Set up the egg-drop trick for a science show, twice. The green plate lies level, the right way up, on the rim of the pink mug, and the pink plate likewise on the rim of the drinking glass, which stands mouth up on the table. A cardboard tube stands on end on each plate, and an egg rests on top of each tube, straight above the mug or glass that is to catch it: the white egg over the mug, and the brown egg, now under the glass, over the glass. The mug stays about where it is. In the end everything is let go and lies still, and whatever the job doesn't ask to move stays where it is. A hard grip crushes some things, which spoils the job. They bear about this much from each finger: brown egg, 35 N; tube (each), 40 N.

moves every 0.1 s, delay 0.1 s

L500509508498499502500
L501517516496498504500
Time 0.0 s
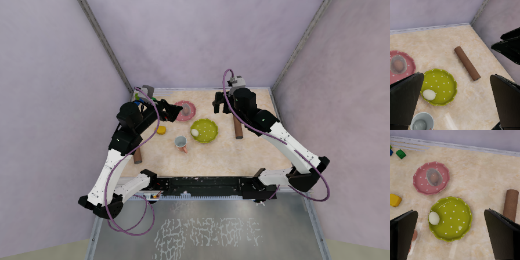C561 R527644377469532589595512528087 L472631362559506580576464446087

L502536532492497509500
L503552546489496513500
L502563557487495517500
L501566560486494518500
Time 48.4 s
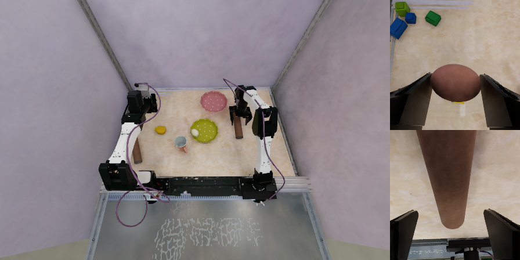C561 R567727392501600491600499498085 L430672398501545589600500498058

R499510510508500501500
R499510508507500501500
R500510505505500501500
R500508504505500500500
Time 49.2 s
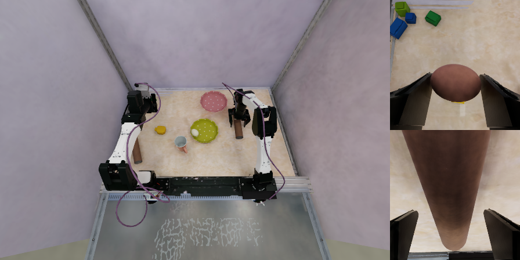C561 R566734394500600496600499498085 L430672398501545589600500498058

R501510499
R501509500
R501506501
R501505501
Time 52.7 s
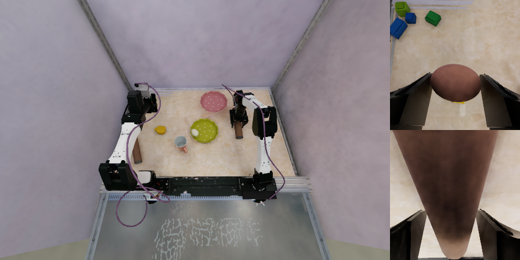C561 R566737394500600498600500498061 L430672398501545589600500498058

R500500500500500500487
R500500500500500500487
R500500500500500500487
R500500500500500500487
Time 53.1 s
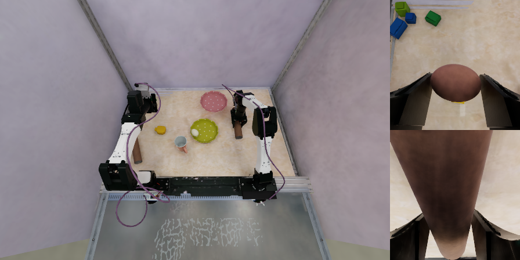C561 R566737394500600498600500498049 L430672398501545589600500498058

R500500500500500500494
R500500500500500500494
R500500500500500500494
R500500500500500500504
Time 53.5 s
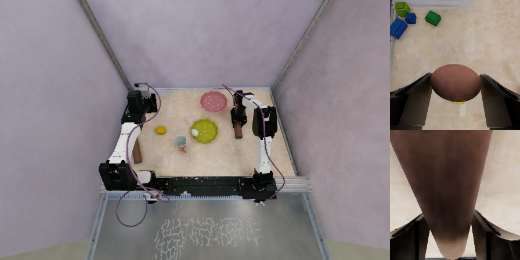C561 R566736394500600498600500498049 L430672398501545589600500498058

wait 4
R500488500
R500476500
R498459503505499501500
R497445507510499503500
R493435512522497506500
R490432516532495508500
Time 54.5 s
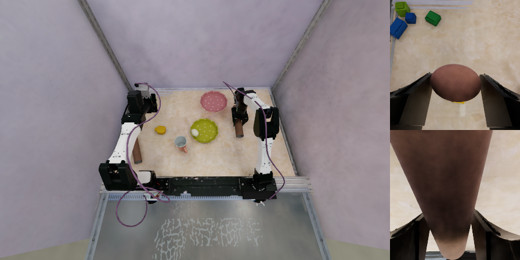C561 R566727394499600502600501498049 L430672398501545589600500498058

R487435518538493509500
R485440523541491509500
R483444532544490509500
R483446536545489509500
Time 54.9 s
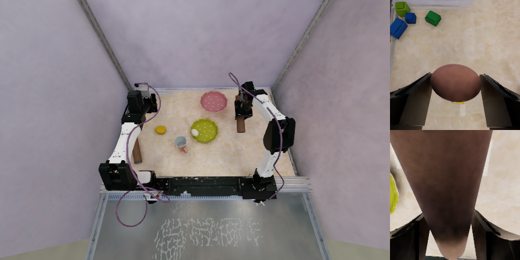C561 R564706393491594534600508503049 L430672398501545589600500498058

R482444538546489508500
R481438541548489508500
R479433543550489507500
R478430543551489507500
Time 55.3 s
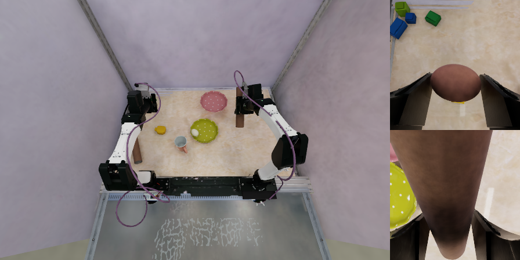C561 R560690398480570568598513516049 L430672398501545589600500498058

R477428544552489506500
R476426544553490505500
R473428546553491505500
R470430546554491505500
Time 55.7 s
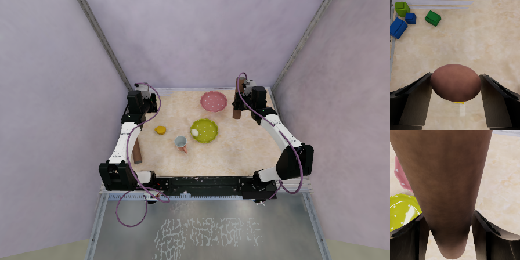C561 R555678404471542586596510527049 L430672398501545589600500498058

R458441555543494503500
R447454566531496502500
R440478573519498501500
R443492574514501500500
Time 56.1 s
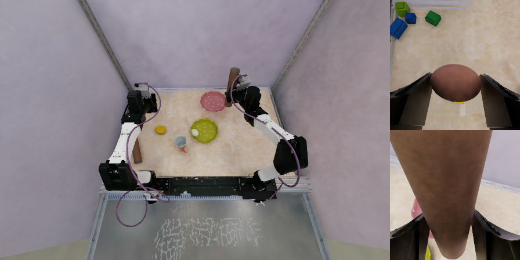C561 R538667420460512591592504540049 L430672398501545589600500498058

R462506559512504500500
R475516547511505500500
R489524532510505501500
R495526526511505501500
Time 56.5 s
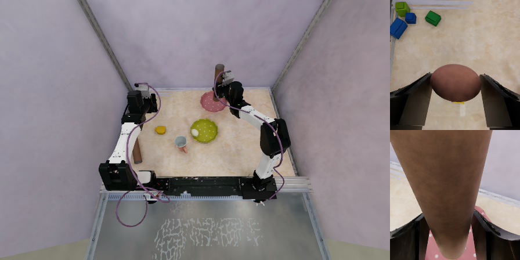C561 R527675431460512591592503540049 L430672398501545589600500498058

R499523520511504502500
R500525514510504501500
R500519511508503500500
R500509511508503500500
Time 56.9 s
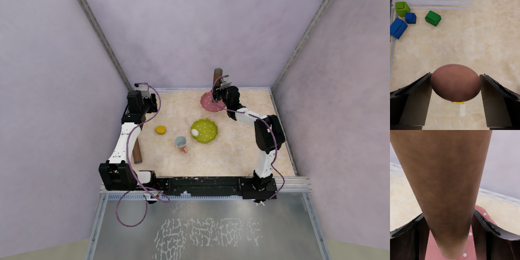C561 R526684434462509592592502538049 L430672398501545589600500498058

R500500511508502500500
R501498510507502500500
R501501510506502500500
R501503509505502500500
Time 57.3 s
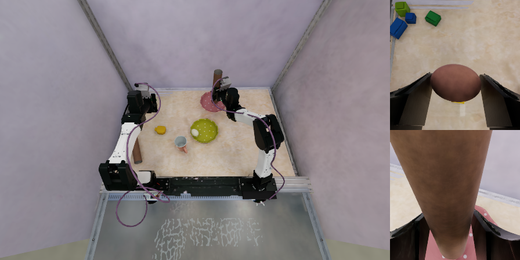C561 R526684435462506592592502538049 L430672398501545589600500498058

R501503509505502500500
R501500507504502500500
R501494504504501500500
R501490502504501501500
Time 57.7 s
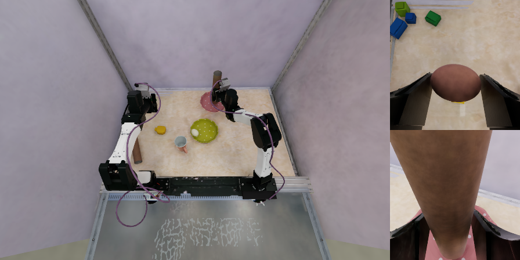C561 R526688437463505593593500537049 L430672398501545589600500498058

R500490501503500501500
R500494500
R500497500
R500498500
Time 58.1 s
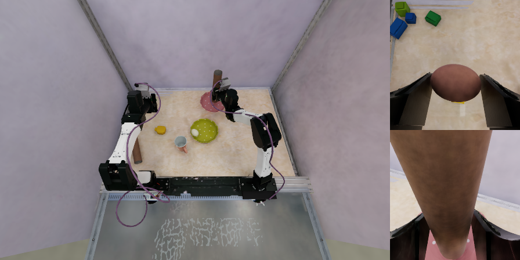C561 R526686437464502593593499536049 L430672398501545589600500498058

R500498500
R500498500
R500498500
R500498500
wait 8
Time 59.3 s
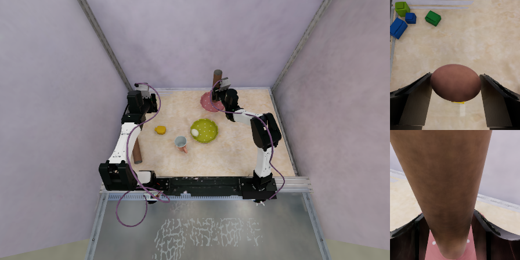C561 R526686437464503593593499536049 L430672398501545589600500498058

hold
R500498499
R500498500
R500498500
R498504500
R497509501
R496512501
R495515501
R494518502
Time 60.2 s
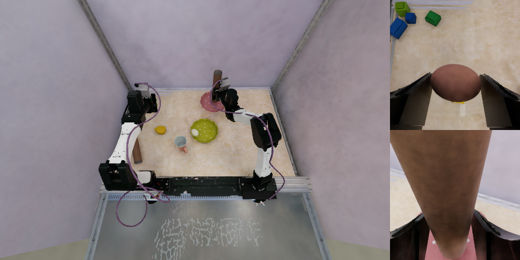C561 R526686437464502593593499536049 L430672398501545589600500498058

R494522502
R494525501
R494526500
R495526500
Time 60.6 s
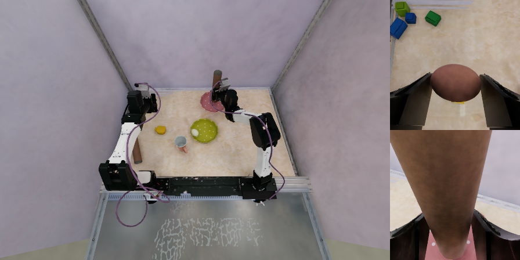C561 R526687438464501593593499536049 L430672398501545589600500498058

R495525499
R495525498
R495524498
R496523497
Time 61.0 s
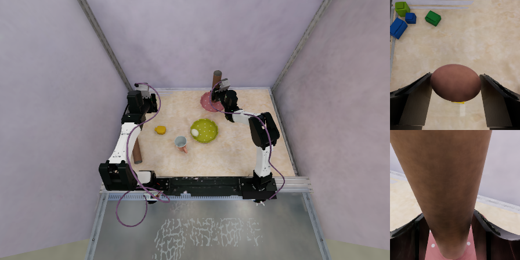C561 R526687438464500593593499536049 L430672398501545589600500498058

R496524497
R496524497
R496524497497500499500
R498518498497500499500
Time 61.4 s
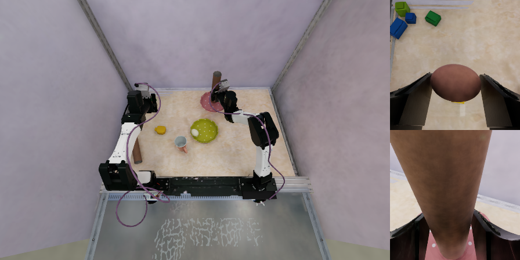C561 R525690438463501593593499537049 L430672398501545589600500498058

R500507499
R502501500
R502501500
R502501500
R502501500
R502501500
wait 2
R501501500499501500538
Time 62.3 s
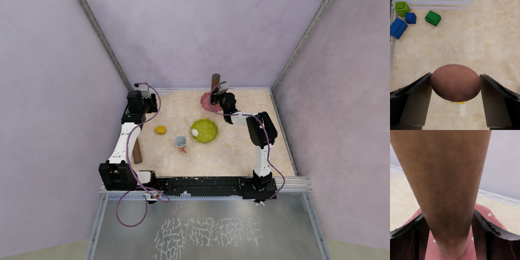C561 R524693438463502593593499537049 L430672398501545589600500498058

R501501500499501500538
R501501500500500500530
hold
hold
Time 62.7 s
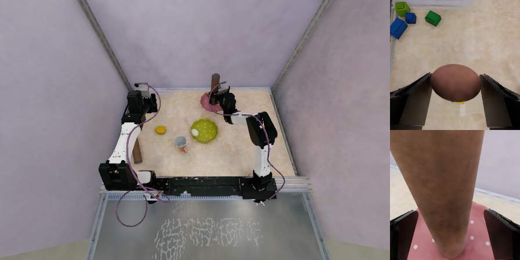C561 R525694437464502593593499536086 L430672398501545589600500498058

hold
R499498500
R499498500
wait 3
R504497490 L511496501502502499500
R508495479 L521493502504504498500
R514491465 L543485505508508497500
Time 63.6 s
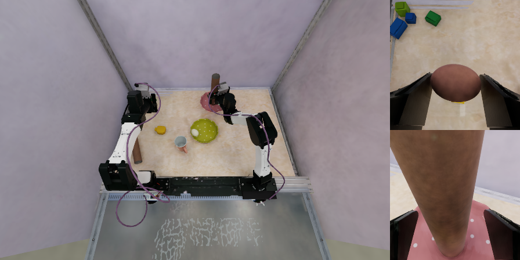C561 R525698435464506593593499536086 L431672398502545589600500498058

R516474457504500502500 L560477507512511495500
R518452454508500503500 L573471508515514493500
R519443452510500504500 L575468509516513492500
R515448459509500504500 L575466511517513491500
